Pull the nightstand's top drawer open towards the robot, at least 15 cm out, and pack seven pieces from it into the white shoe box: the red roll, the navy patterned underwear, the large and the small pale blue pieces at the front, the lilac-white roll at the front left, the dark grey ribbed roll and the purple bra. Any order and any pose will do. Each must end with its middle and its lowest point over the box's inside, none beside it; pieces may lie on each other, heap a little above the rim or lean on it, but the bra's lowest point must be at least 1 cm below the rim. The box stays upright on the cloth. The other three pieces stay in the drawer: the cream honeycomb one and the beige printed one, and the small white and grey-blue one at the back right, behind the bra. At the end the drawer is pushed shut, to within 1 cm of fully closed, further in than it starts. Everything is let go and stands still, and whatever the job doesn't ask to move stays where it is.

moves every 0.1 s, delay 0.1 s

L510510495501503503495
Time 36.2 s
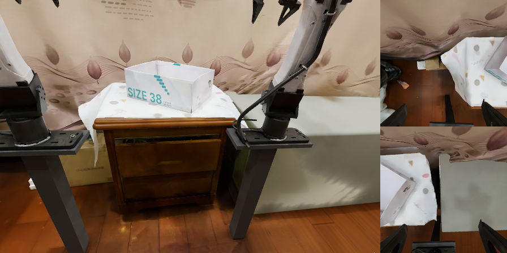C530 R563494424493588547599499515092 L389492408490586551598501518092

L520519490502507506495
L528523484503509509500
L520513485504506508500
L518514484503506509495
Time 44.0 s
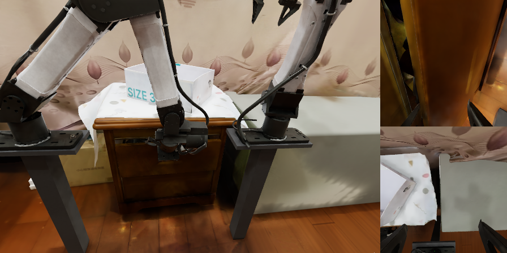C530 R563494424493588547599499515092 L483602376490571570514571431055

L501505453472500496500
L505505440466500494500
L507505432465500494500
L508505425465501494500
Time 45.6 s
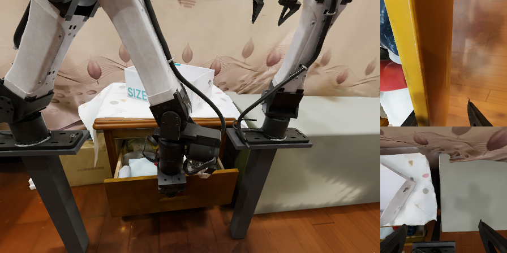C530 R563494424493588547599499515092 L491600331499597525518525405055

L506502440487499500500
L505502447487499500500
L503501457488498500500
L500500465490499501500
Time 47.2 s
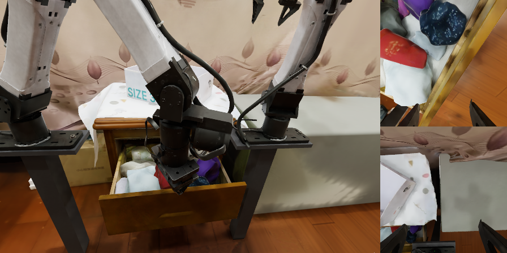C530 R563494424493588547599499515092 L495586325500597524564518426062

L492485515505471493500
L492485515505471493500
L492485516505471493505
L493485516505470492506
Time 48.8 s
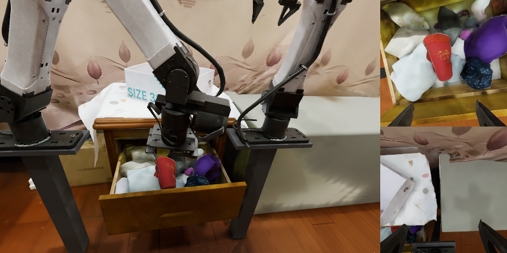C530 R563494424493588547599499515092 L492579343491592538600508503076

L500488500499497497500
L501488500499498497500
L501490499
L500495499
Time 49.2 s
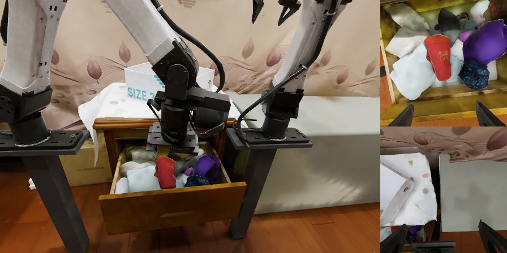C530 R563494424493588547599499515092 L493577344493592538600505505076

L499499499
L498500499
hold
hold
L499501499
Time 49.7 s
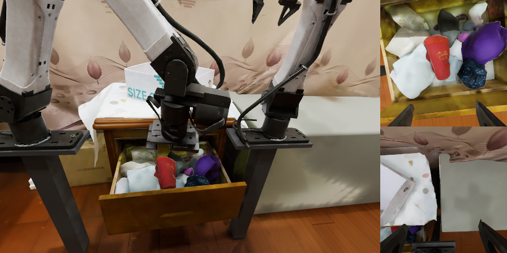C530 R563494424493588547599499515092 L493576344493592538600505506076

L498501499
L498501499
L499501499
L499501499
L499501499
hold
L498515505496496501500
L497529511493492502500
L494539515491490503500
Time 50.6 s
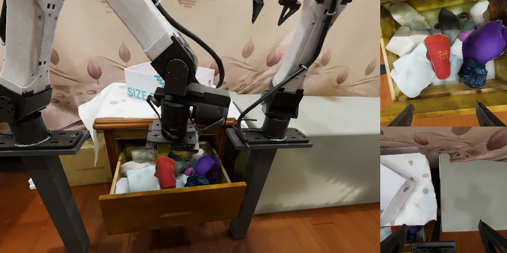C530 R563494424493588547599499515092 L493577344493593536600505508076

L490549513491491505495
L487553510491494506495
L488550508492495505500
L488545506494498505500
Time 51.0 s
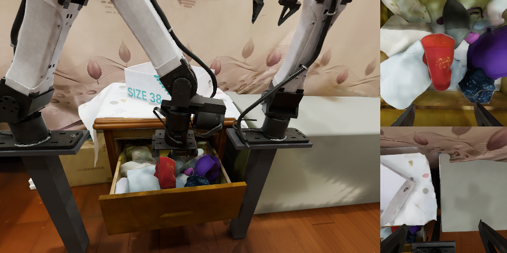C530 R563494424493588547599499515092 L492589350489596527598506518072

L489539504497500504500
L490533502498502504500
L490529502499502504500
L491526503499501504500
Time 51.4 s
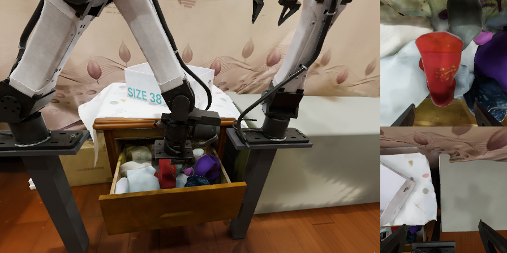C530 R563494424493588547599499515092 L491599352488597523598507520072

L491525503499501504500
L491523502499501504500
L491522502499502504500
L492518501500502503500
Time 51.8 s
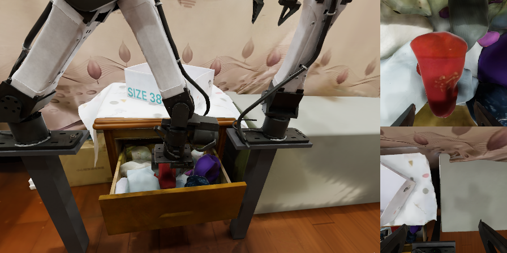C530 R563494424493588547599499515092 L491602353487597523598508520072

L492518501500502503500
L491519502500501503500
L490520502500501504500
L490517502500501504500
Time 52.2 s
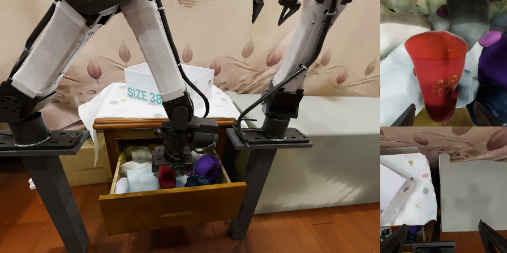C530 R563494424493588547599499515092 L491604353488597523598507520072

L491514501500501503500
L493513501500501503500
L492512501500501503500
L492512501500501503500
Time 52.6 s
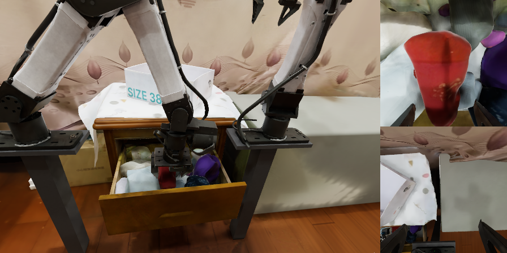C530 R563494424493588547599499515092 L490606353487597523598508520072

L494510501
L495506501
L497503501
L498502500
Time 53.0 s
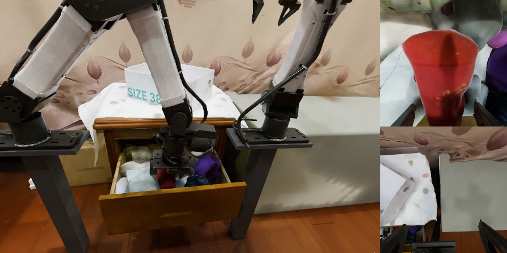C530 R563494424493588547599499515092 L489608353486596523598510519072

L498502500
L498502500
hold
hold
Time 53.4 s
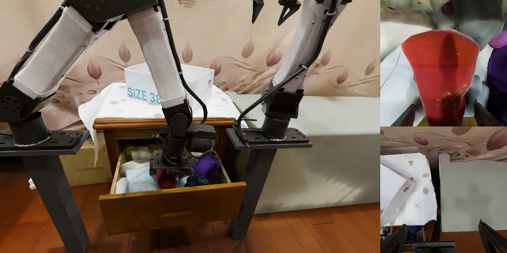C530 R563494424493588547599499515092 L489608353485596523598510519072

hold
hold
hold
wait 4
L500500501500500500495
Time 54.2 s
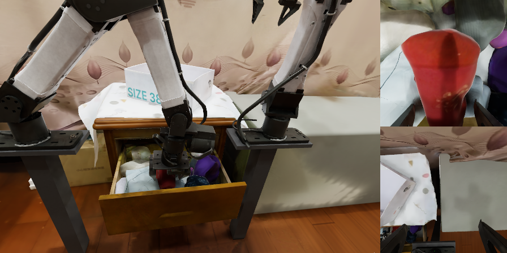C530 R563494424493588547599499515092 L488608353485596523598510519072

L500499500500500500495
L501499500500500500490
L502499501500500500490
L503499501500500499490
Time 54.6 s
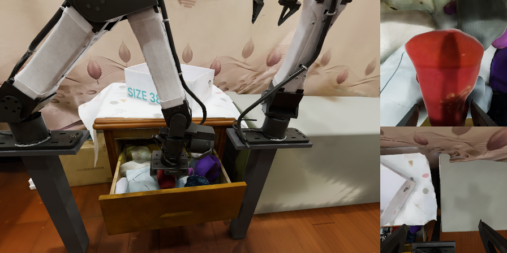C530 R563494424493588547599499515092 L488608353485596523597511519061

L504499501500500499490
L503499501500500499490
L503499501500500499490
L503499501500500499490
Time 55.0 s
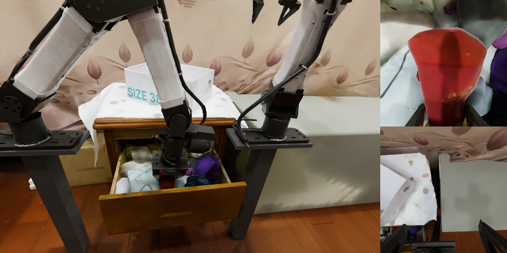C530 R563494424493588547599499515092 L488608353485596523597511519047

L502499500500500499490
L502499500500501499490
L503498500500501499495
L502498500500501500495
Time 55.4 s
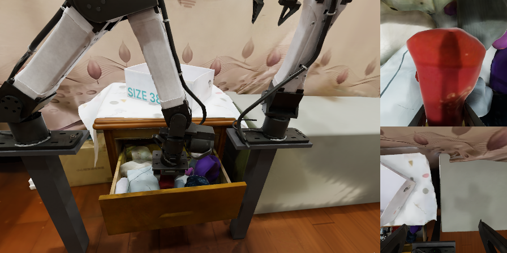C530 R563494424493588547599499515092 L488609354485596523597511519044

L503489498500500500495
L505479496500500499505
L508460492
L512443489500500497500
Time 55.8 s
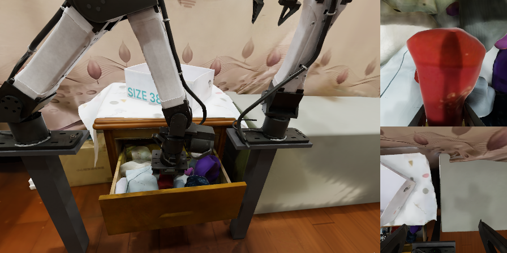C530 R563494424493588547599499515092 L485606353480595522597516519044

L520428488501500494500
L523424486501500492500
L519446489500499493500
L514469493500498493500
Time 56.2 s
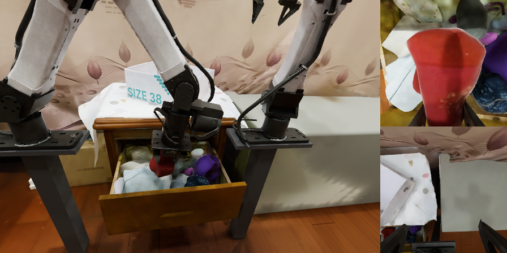C530 R563494424493588547599499515092 L490586351483596523597513518044

L507486495500498496500
L502490495
L502490495
L502490495
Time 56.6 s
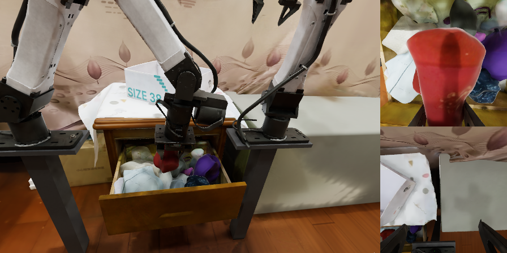C530 R563494424493588547599499515092 L491585351484596523597512519044

L503490495
L503492496
L502496498
hold
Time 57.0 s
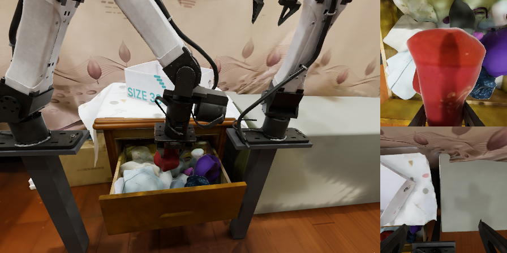C530 R563494424493588547599499515092 L491582350486596523598510520043

hold
hold
R494510490 L496489501500499497500
R487519481 L492478504500497495500
R482525473 L487470506500495493500
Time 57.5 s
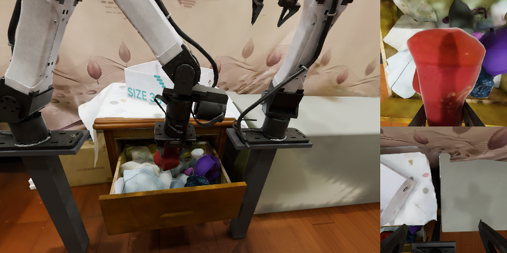C530 R562497422493588547599500516092 L491580350487597523598508520043

R488516480 L488481505500496496500
R489516480499503501500 L485484507499495497500
R486520479 L481484510499494497500
R482525473 L480477513499492495500
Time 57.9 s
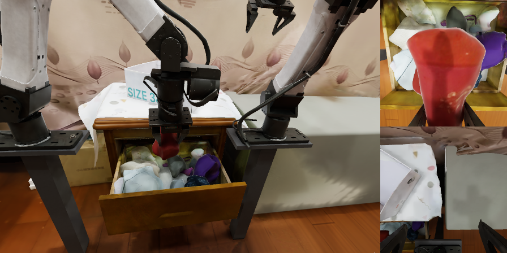C530 R555504414491588546598501518092 L488570351495597522597500524043

R489516481 L487483510500494496500
R490515481500504500500 L487484510500494497500
R486519480499504500500 L484484512499494498500
R482524474498503500500 L482478515499492496500
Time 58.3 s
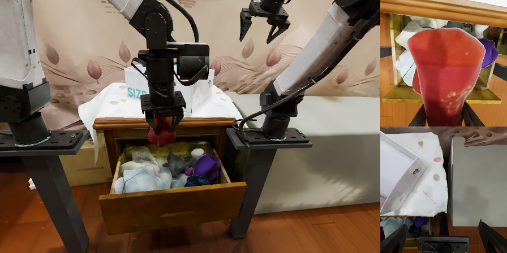C530 R549510406489589545598501521092 L485561354500598522595493530043

R490516483499505500500 L489485511499494496500
R491516483499507499500 L489486511499494497500
R488519480499506499500 L487485512498494498500
R484524474498506499500 L486478516498493497500
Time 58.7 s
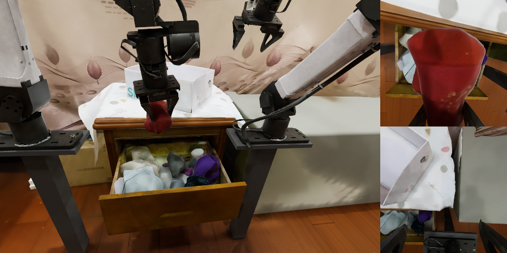C530 R542516398488590543597502523092 L482552357505598521593488536043

R493516483499508499500 L492484512499495497500
R493516484500509499500 L496483513499495496500
R490518481500508499500 L498479515499494495500
R486524475498507499500 L498471520499493493500
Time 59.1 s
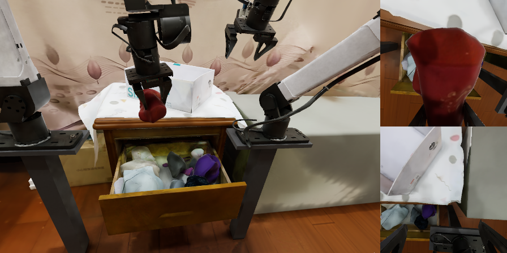C530 R537521391488590541597502524092 L478547361507598520590485541043

R493516485500509499500 L501478515499495494500
R493517485500510499500 L502480516499495495500
R490520482500509499500 L501480517498495496500
R486526477498508498500 L501474522498494494500
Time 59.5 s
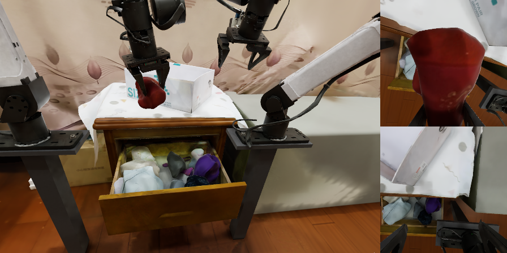C530 R530527382488592538597503525092 L477538367511597520585481549043

R492518486499509499500 L502480517499497495500
R491518486500509499500 L503480518499497495500
R486520483500507500500 L503480520498496496500
R482526478499506499500 L504476525498495495500
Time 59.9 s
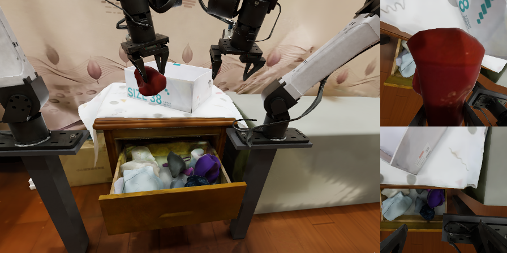C530 R526533376490593535597502523092 L476531372515597519580477555043

R490519486500507499500 L505484519498497496500
R491520486499507500500 L506488520497497497500
R487523482498505500500 L507489523496496498500
R485528476497504499500 L509486529496495497500
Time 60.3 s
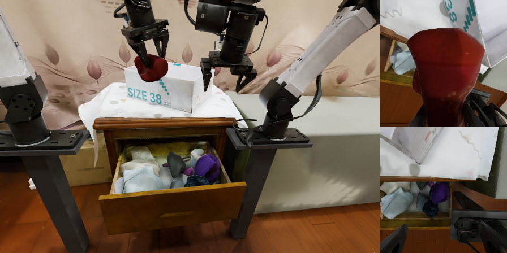C530 R520541368491594532598502521092 L477522379520596519574473561043

R492521483498504499500 L508493521497497498500
R494523483497504498500 L510495522497497498500
R490525480496503499500 L511495526496496498500
R488532475495502497500 L513493533496494497500
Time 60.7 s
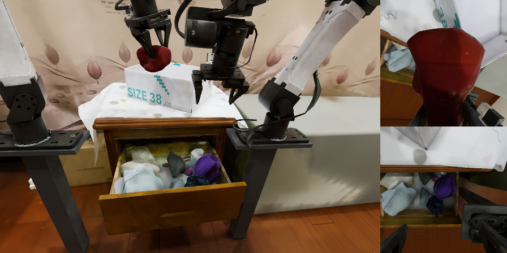C530 R515547363493595529598501521092 L478517385522596518569471566043

R495524483497503497500 L510497524497497499500
R497525484497503497500 L512500524496497499500
R495529482496502498500 L515500528496495498500
R494536478495501497500 L518500535495493497500
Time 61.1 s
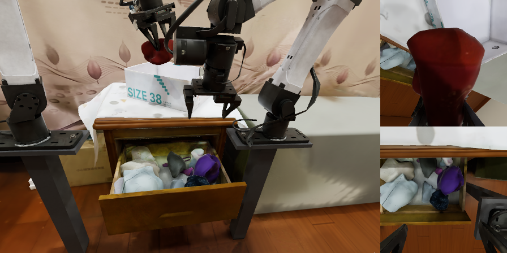C530 R510557355493597524598502520092 L482513394525595518563470571043

R500526484496501496500 L512504525496495499500
R502527485496502496500 L514507525495494498500
R500532484495501497500 L516507528495493498500
R501537483495501496500 L518508533495492497500
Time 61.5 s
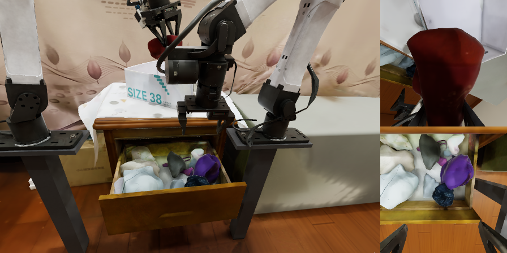C530 R506567349494598519598502521092 L486511402526595517558470576043

R506529488496501495500 L514511526495494499500
R508525491496501496500 L512511522495494499500
R507523492497501497500 L512511520495495499500
R508522493497500497500 L511512520496495499500
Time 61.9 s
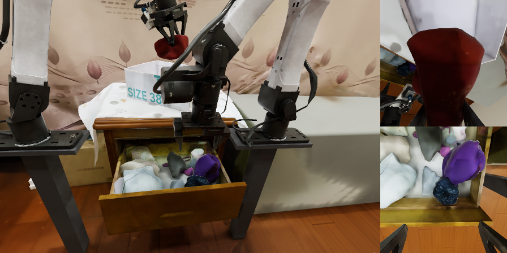C530 R506575346496599514598502520092 L489512409527595516553471580043

R509519495498500496500 L510514519496495500500
R508516496498500497500 L508514516496496500500
R507514497499500497500 L507513515496496500500
R507513497 L506512513496497500500
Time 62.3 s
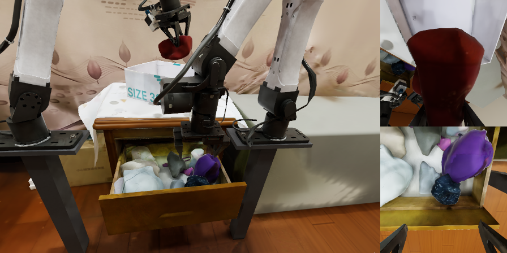C530 R506580344497599511598501520092 L492513412528595516549472582043

R507512498499500497500 L506512513497497500500
R507512498 L506513513497497500500
R507512498 L505514513496497501500
R507509499 L504514512496498501500
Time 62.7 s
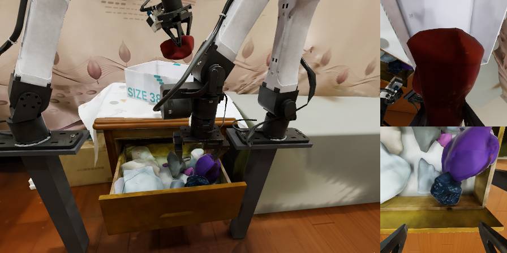C530 R506583343497600509598501521092 L493513414528595516547472584043

R508506500 L503513510497498501500
R507504501 L502512508
R506504501 L502512508
R505504500 L502512508
